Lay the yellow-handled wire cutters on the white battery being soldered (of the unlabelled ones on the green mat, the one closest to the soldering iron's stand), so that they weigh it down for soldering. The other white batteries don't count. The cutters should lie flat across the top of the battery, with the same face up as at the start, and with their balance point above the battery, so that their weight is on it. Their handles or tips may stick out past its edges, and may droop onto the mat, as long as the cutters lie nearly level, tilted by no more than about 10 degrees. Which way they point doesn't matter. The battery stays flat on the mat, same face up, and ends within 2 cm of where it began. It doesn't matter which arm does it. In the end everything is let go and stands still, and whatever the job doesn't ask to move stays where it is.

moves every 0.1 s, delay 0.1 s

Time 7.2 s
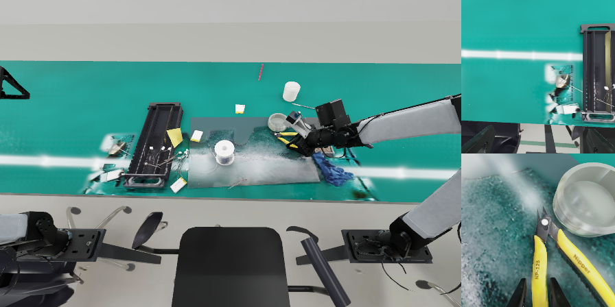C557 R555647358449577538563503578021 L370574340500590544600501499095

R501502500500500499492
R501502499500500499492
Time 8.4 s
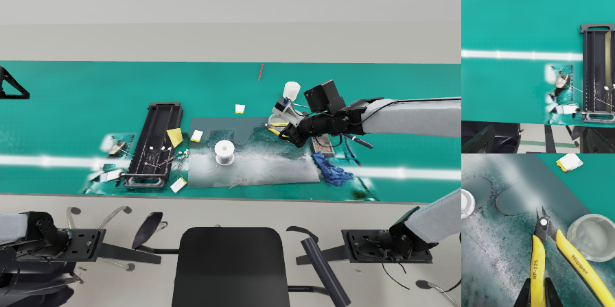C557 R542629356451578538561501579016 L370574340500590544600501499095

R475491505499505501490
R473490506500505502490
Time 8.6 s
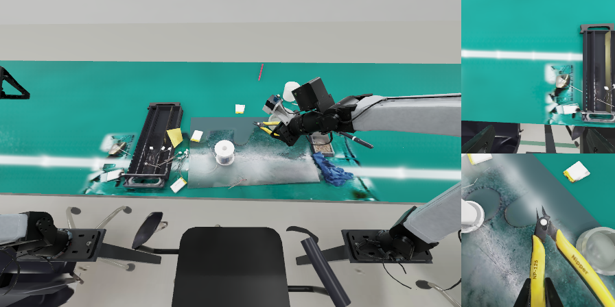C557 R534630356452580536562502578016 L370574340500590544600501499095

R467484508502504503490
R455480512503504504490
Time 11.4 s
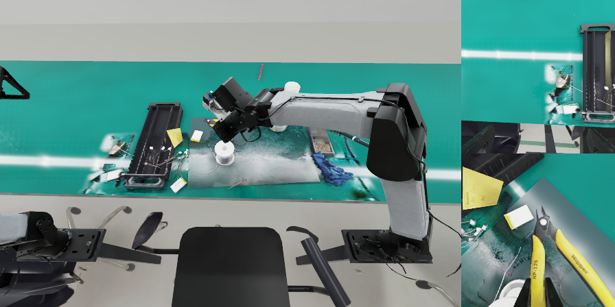C557 R491627359454579540568501574016 L370574340500590544600501499095

R496489503502500503490
R498493501
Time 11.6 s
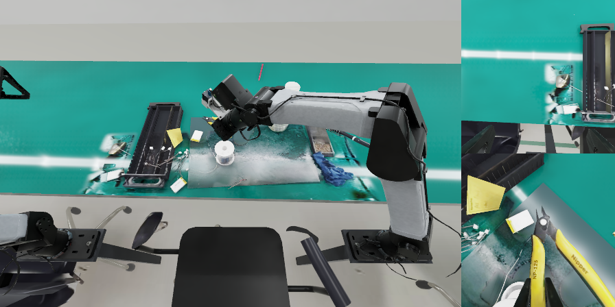C557 R490626360454579541568502574016 L370574340500590544600501499095

R498494501
R498494501
R498494501
R499495501
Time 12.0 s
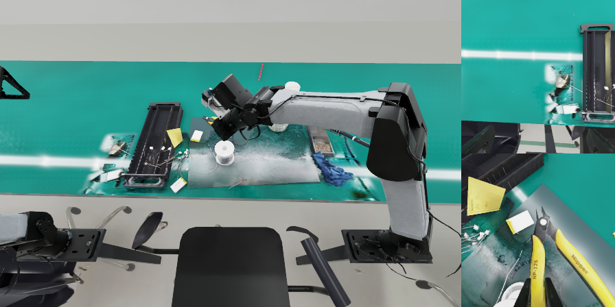C557 R490626360453578541568502574016 L370574340500590544600501499095

R499495501
R499496500
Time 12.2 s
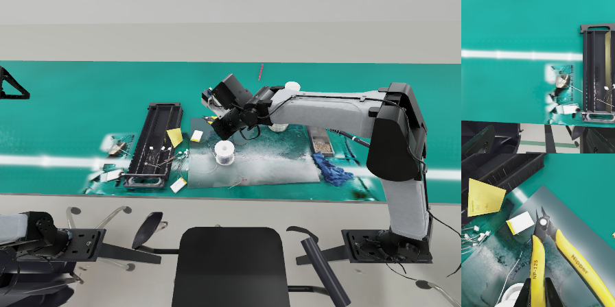C557 R490625360453578541568502574016 L370574340500590544600501499095

R500496500
R500497499
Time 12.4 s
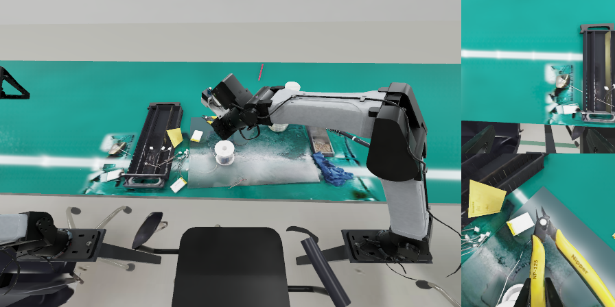C557 R490625360453578541568502574016 L370574340500590544600501499095

R500497499
R501497499
R501497499
R501497499
R501497499
R501498499
hold
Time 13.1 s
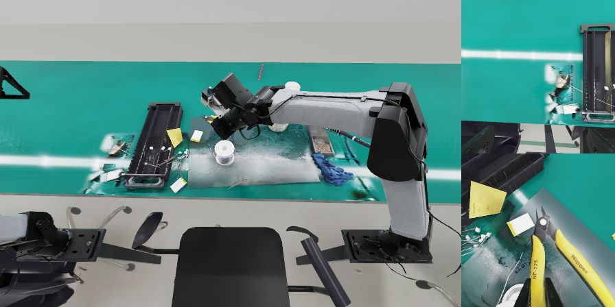C557 R490624360452577542568502574016 L370574340500590544600501499095

hold
R501503499
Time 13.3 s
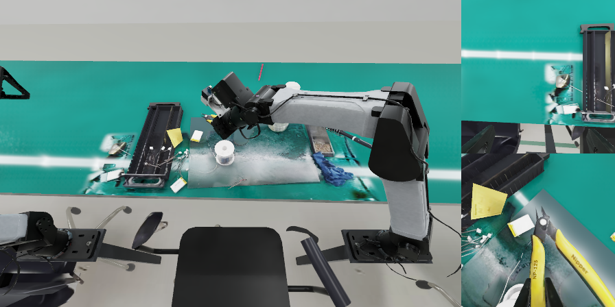C557 R490624360452577542568502574016 L370574340500590544600501499095

R501504499
R500503499
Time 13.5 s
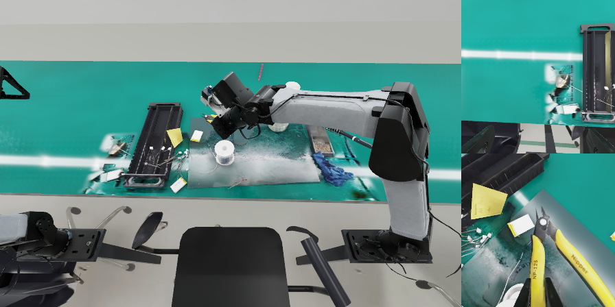C557 R490624360452577542568502574016 L370574340500590544600501499095

R500502500
hold
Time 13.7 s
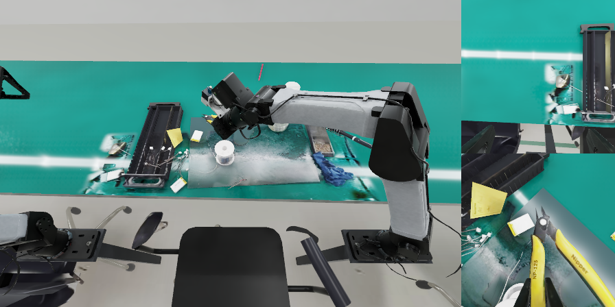C557 R490624360452577542568502574016 L370574340500590544600501499095

hold
R485501501
R470500502499501499490
R471501503
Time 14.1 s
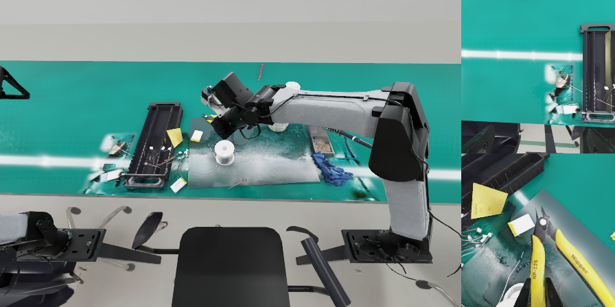C557 R488622360452577542568502574016 L370574340500590544600501499095

R468515503499502498490
R474534501497503495490
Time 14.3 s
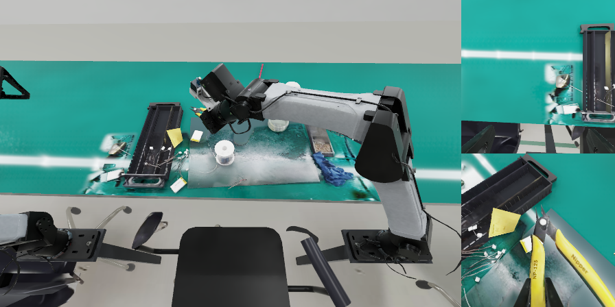C557 R479616360447573543566504575016 L370574340500590544600501499095

R475538505497504495490
R479549504497504495490
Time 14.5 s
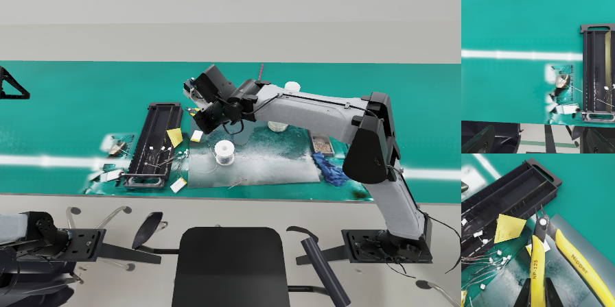C557 R474619361447573544567504574016 L370574340500590544600501499095

R485553502497503494490
R491547503498503495490
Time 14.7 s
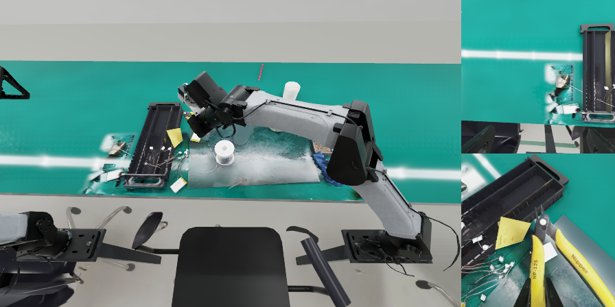C557 R470624361448574543567504574016 L370574340500590544600501499095

R497546504498503495490
R501542504498503495490
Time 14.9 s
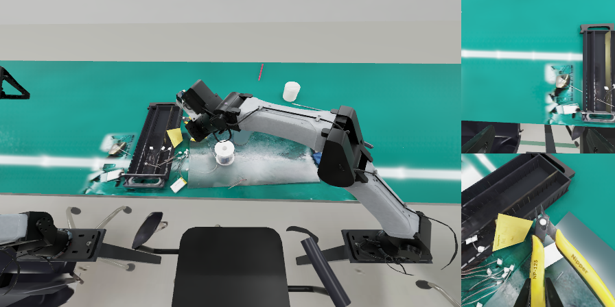C557 R469628361449575543567504574016 L370574340500590544600501499095

R501539505499503496490
R501537504499502496490
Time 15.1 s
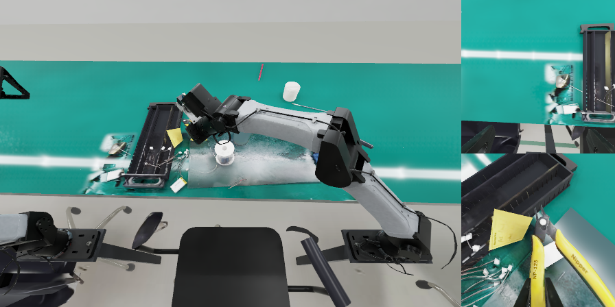C557 R469631361450575543568504573016 L370574340500590544600501499095

R502538503499502496490
R503539502498502495490
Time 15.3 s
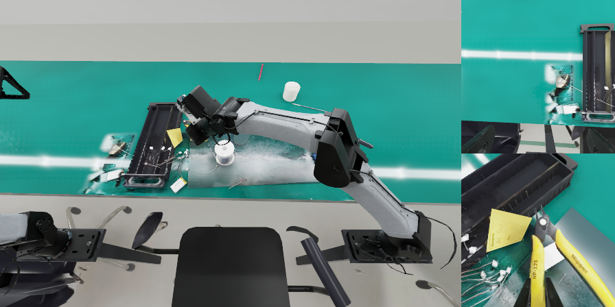C557 R469632361450575543568504573016 L370574340500590544600501499095

R503540502498502495490
R503540502498502495490
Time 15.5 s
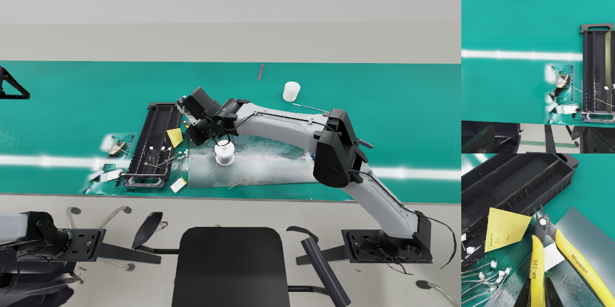C557 R469634361450575543568504573016 L370574340500590544600501499095

R503537502498502495490
R503536502498502496490
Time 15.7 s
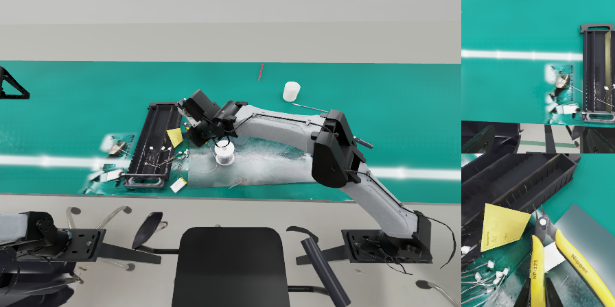C557 R469636361451576543568503573016 L370574340500590544600501499095

R504536502499502496490
R504536502499502496490
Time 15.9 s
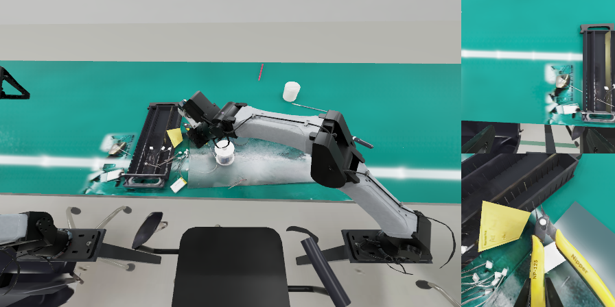C557 R469637361451576542568504573016 L370574340500590544600501499095

R504534501498502495490
R504530501499502496490
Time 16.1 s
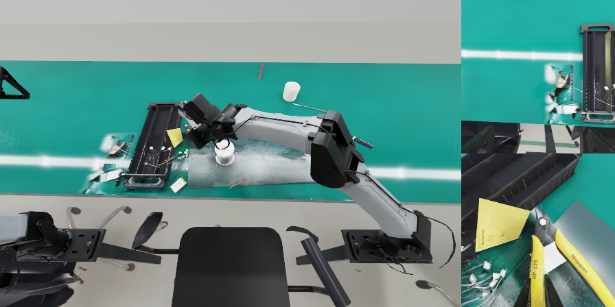C557 R469639361451576542568503573016 L370574340500590544600501499095

R503528502499502496490
R503526502499501496490
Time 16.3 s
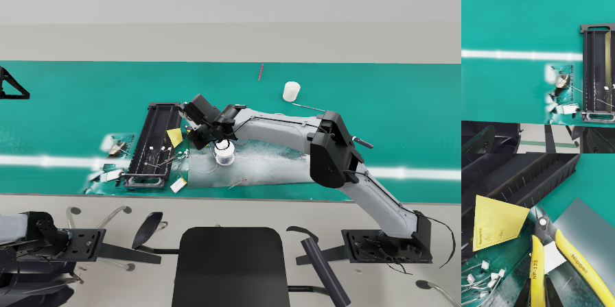C557 R469639361451576543569503573016 L370574340500590544600501499095

R503526502499501496490
R503525501499501496490
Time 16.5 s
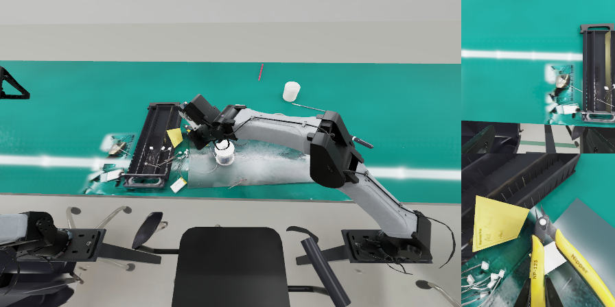C557 R469640361451576543569503573016 L370574340500590544600501499095

R503523501499501496490
R502513501
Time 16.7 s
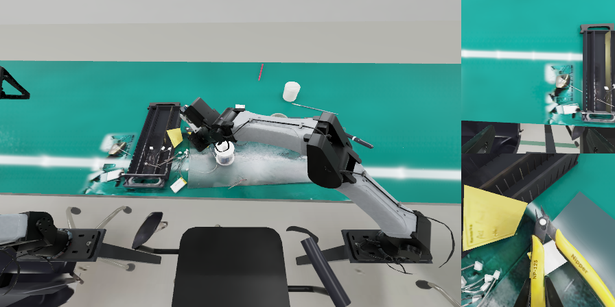C557 R470644361453578542569502572016 L370574340500590544600501499095

R500501502
hold
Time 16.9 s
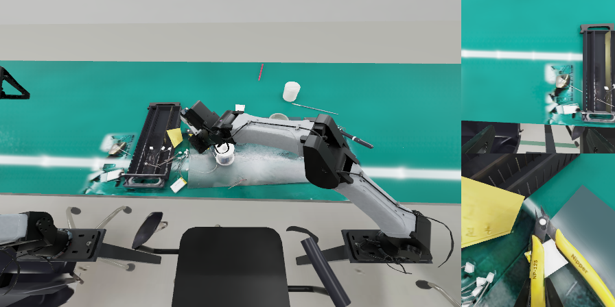C557 R470645361454578542569502572016 L370574340500590544600501499095

hold
hold
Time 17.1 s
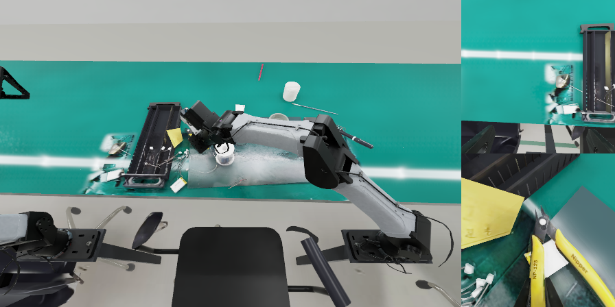C557 R470645362454578543569501572016 L370574340500590544600501499095

hold
R501500500499500500514
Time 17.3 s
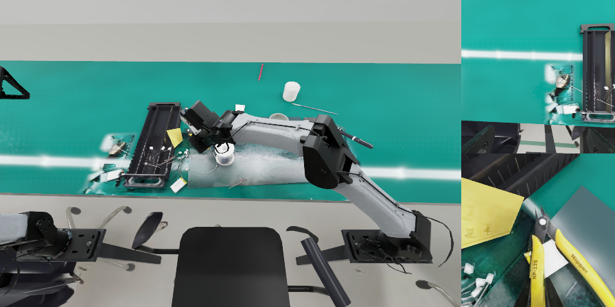C557 R470645362454578543569501572016 L370574340500590544600501499095

R501500500500500500512
R501500500500500500509
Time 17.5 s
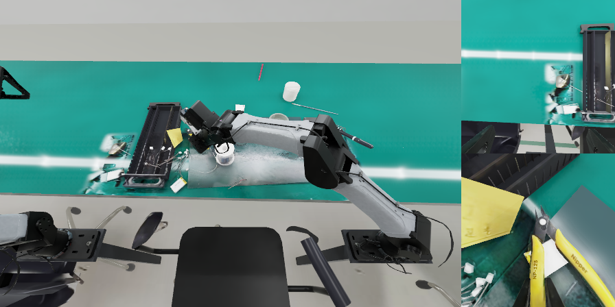C557 R470645362454578542569501572027 L370574340500590544600501499095

hold
hold
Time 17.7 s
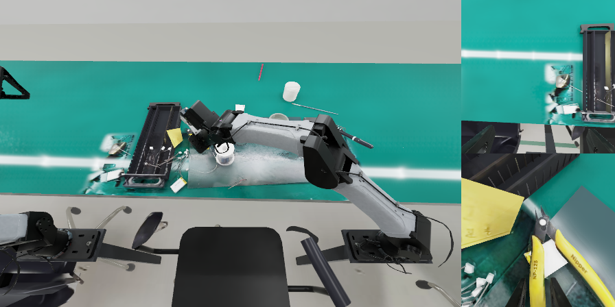C557 R470645362454578543569501572027 L370574340500590544600501499095

hold
R501492500500500501500
R501483500501500503500
R502467498503500504500
R503449497504500506500
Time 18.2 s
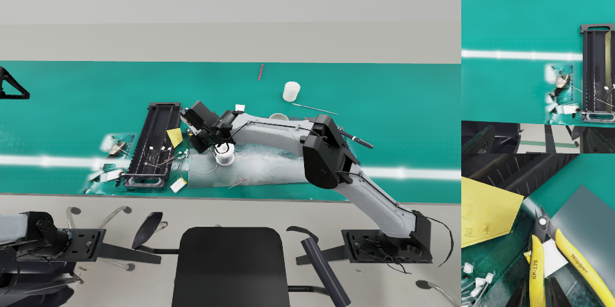C557 R470646361455578542569501572027 L370574340500590544600501499095

R505429494504500507500
R507415491504500507500
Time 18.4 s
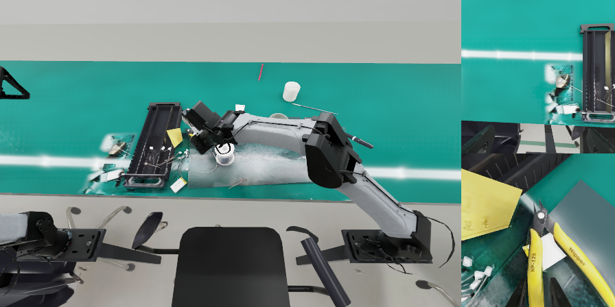C557 R472642360454578543569501572027 L370574340500590544600501499095

R506430492504500506500
R508443489502500504500
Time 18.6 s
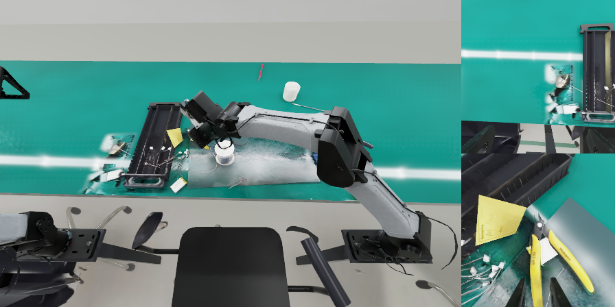C557 R472629360451574545569503572027 L370574340500590544600501499095

R511457486
R510474487
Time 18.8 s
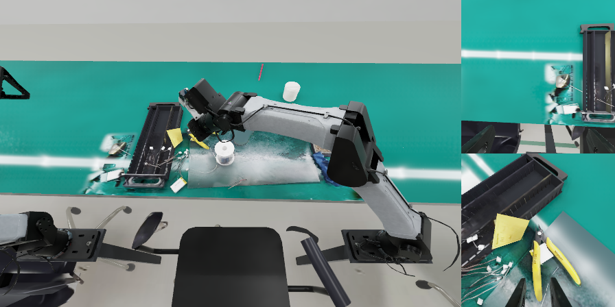C557 R472623360450573546569503572027 L370574340500590544600501499095

R508480489
R505482493
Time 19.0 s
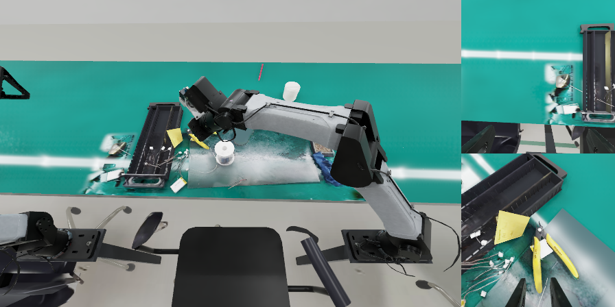C557 R473623358451575545569503572027 L370574340500590544600501499095

R504482494
R503480495
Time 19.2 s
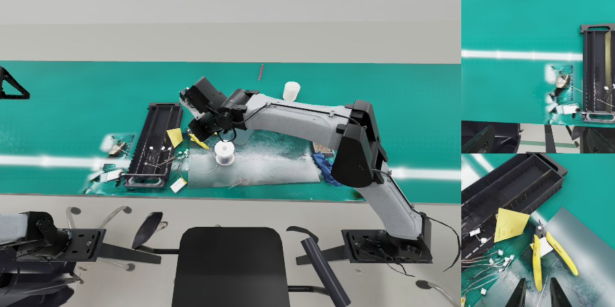C557 R474623358451575544569503572027 L370574340500590544600501499095

R503480495
R501480496
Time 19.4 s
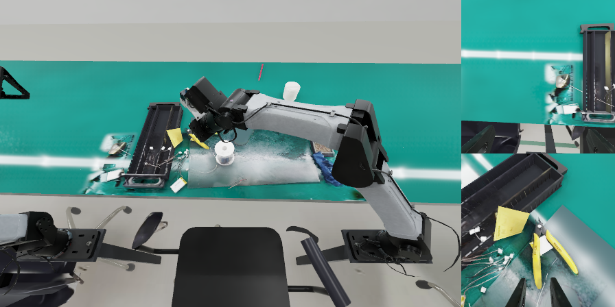C557 R474622358451575544569503572027 L370574340500590544600501499095

R500485498
R500494499
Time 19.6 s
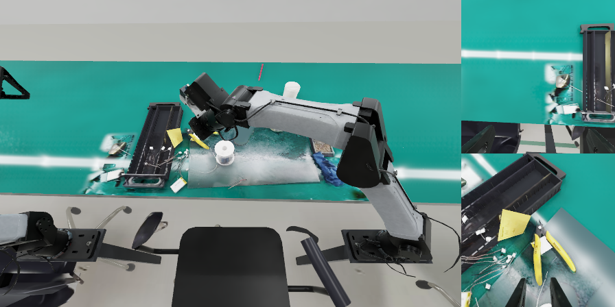C557 R474618357450574545569503572027 L370574340500590544600501499095

R500502500
R500505501
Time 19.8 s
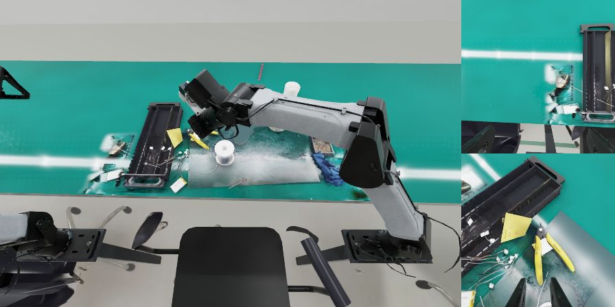C557 R474617357449573545569503572027 L370574340500590544600501499095

R500505501
R500504501
R500504501
R500504501
R500504501
R500504501
R500504501
R500504500
R500503501
R500503501
R500503501
R500503500
R500503500
R500503500
R500503500
R499503500
R500503500
R500503500
R500503500
R499502500
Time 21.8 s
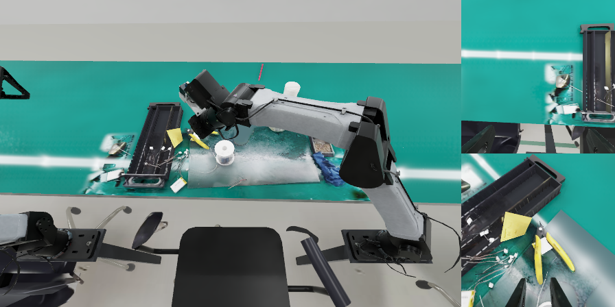C557 R475618357450574545569503572027 L370574340500590544600501499095

hold
hold
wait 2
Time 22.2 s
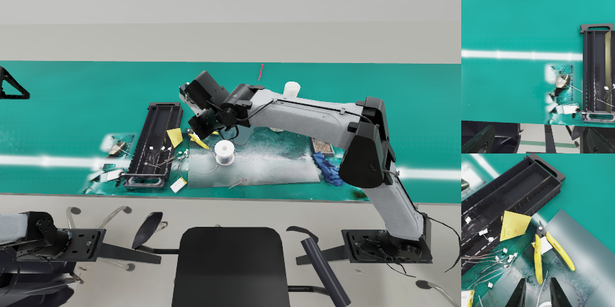C557 R475618357450574545569503572027 L370574340500590544600501499095

done
